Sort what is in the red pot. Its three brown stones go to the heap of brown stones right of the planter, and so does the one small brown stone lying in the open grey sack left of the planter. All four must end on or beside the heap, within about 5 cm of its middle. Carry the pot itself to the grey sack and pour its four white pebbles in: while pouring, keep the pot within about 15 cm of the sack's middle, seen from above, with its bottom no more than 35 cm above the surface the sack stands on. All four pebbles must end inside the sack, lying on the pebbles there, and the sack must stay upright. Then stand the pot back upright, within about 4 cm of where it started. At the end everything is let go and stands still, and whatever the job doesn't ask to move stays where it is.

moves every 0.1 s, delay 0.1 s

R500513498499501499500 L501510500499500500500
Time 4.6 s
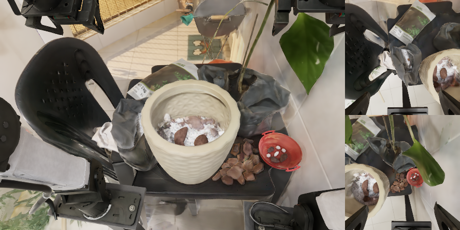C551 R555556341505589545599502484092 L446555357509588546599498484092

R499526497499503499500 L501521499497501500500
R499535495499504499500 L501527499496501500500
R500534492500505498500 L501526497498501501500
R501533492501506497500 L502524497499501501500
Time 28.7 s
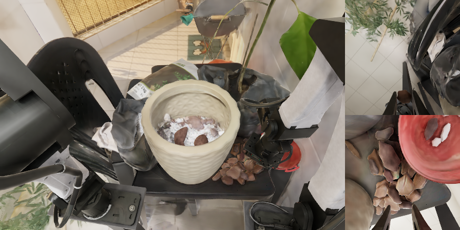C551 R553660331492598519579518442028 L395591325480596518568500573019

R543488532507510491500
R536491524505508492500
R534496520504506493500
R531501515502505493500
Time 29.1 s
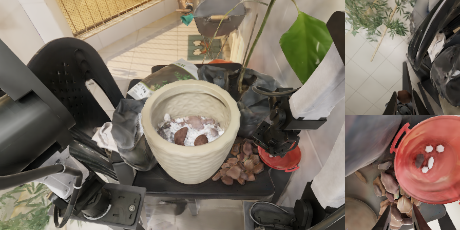C551 R562657341498596526574519435028 L395591325480596518568500573019

R532503516501505494500
R529502515502504494500
R524501511501503495500
R519504506500502495500
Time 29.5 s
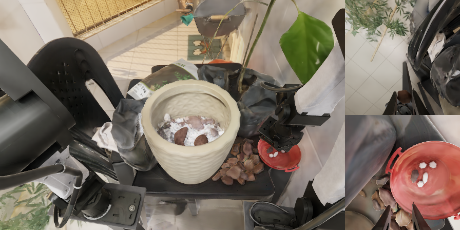C551 R568658345502596528571519432028 L395591325480596518568500573019

R516507504500501496500
R516508503500501496500
R516508502499500496500
R515506503499500496500
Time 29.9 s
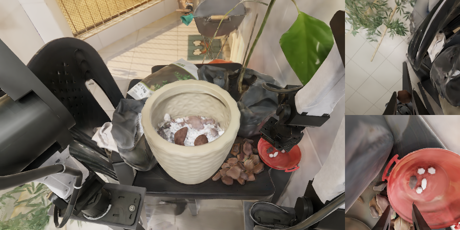C551 R570661347503596528570518431028 L395591325480596518568500573019

R515506504500500496500
R515506504500500496500
R514504502500501497500
R512502501500501497500
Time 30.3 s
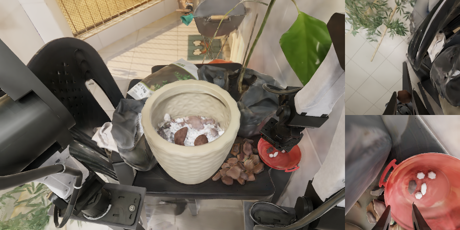C551 R571664348503596528571518431028 L395591325480596518568500573019

R511499501500500497500
R510499500500500497500
R510500500500500497500
R510500500500501497500
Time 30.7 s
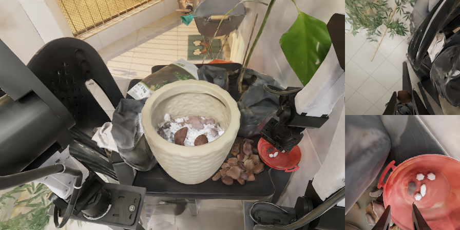C551 R572664348503596528571518432028 L395591325480596518568500573019

R509500500
R506500500
R504500500
R502500500
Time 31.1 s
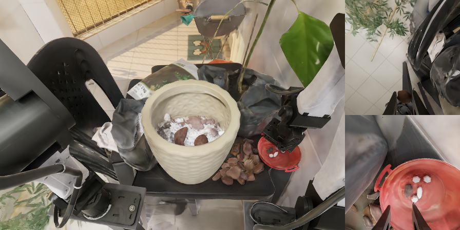C551 R574664348506596528571516431028 L395591325480596518568500573019

hold
hold
hold
R500510501
R500521501
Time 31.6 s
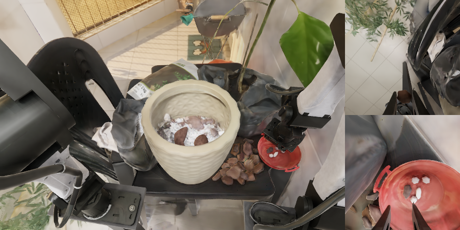C551 R574664349506595529571516431028 L395591325480596518568500573019

R500528498
R500528495
R500521497
R499516498
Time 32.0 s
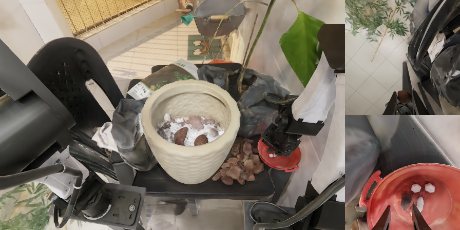C551 R575673348506596529571516431028 L395591325480596518568500573019

R499511498
R499508497
R499505497
R499502498
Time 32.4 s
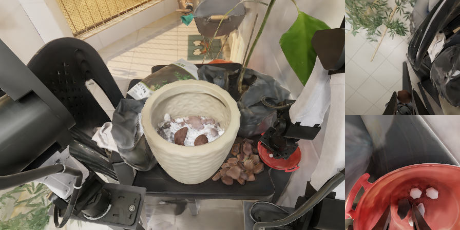C551 R575676348506596529571516431028 L395591325480596518568500573019

R499502498499499501473
R499502498499499501473
R498502498499499501486
R498502497499500501486
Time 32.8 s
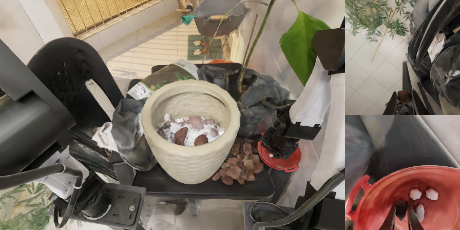C551 R575676348507596529571516431015 L395591325480596518568500573019

R498502497499500501486
R499497502501500500490
R500492506502500500490
R500488505
R500483505
R499473503
R499464503503500500490
R499457500503500500490
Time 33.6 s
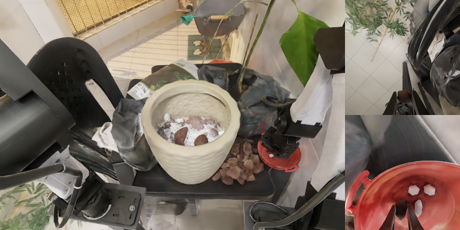C551 R575672347506596527571515431015 L395591325480596518568500573019

R498458494501500500490
R498470495
R499481499
R499490498
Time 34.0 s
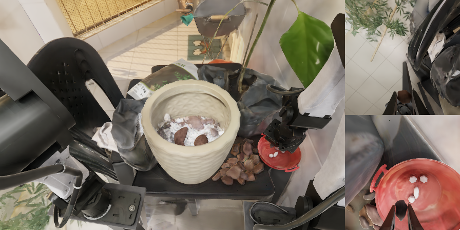C551 R575664347506596527571515431015 L395591325480596518568500573019

R498492497
R498492497
R498492498
R499493499
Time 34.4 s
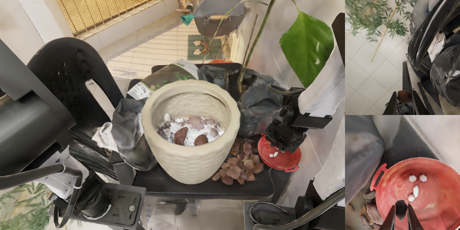C551 R575663346506596527571515431015 L395591325480596518568500573019

R499495501
R499498499
hold
hold
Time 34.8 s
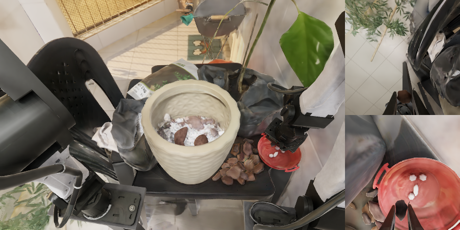C551 R575662346506596528571515431015 L395591325480596518568500573019

hold
hold
R494502498501496501490
R488505494502492501490
R481503489504486501490
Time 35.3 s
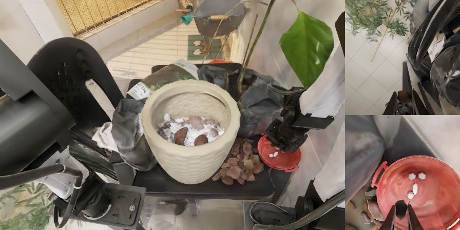C551 R574662345506596528572516432015 L395591325480596518568500573019

R475501484505482500490
R469497483506477501490
R468494485506475501490
R468495489507474502490
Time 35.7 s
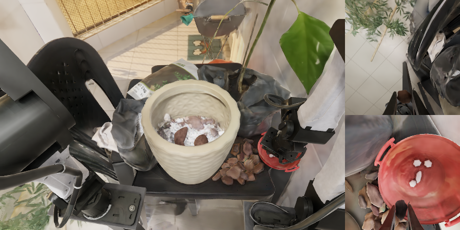C551 R567662338500594534582520446015 L395591325480596518568500573019

R467497492508473503490
R466499493508473503490
R465500492507473504490
R464503491507473504490
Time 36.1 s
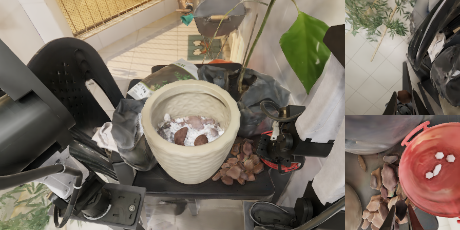C551 R558660336488590542592526469015 L395591325480596518568500573019

R463505490506473505490
R463509486504473505490
R463510485503474505490
R465511489503476504490
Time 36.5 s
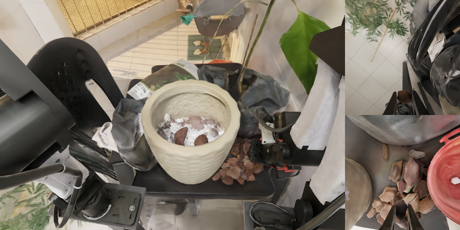C551 R549660335475585546595531495015 L395591325480596518568500573019

R466512491502478504490
R473516494501482504490
R479519499500486503490
R486518502500490502490
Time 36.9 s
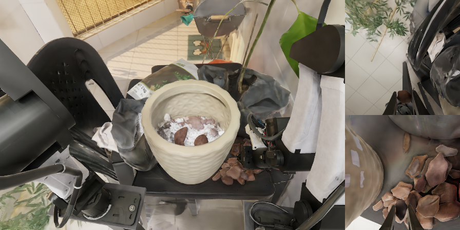C551 R542664333464584542593534511015 L395591325480596518568500573019

R490516503501493502490
R492512501501495501490
R493511500500496501490
R494507500500496501514
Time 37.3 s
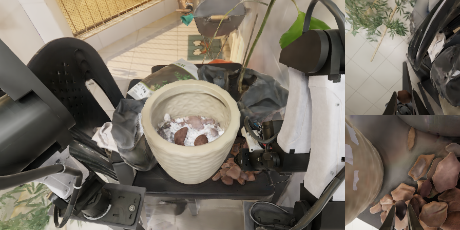C551 R540666333463583542593535514015 L395591325480596518568500573019

R495506501500497501510
R494505501500497501508
R495506501500497501500
R495504500500497501500
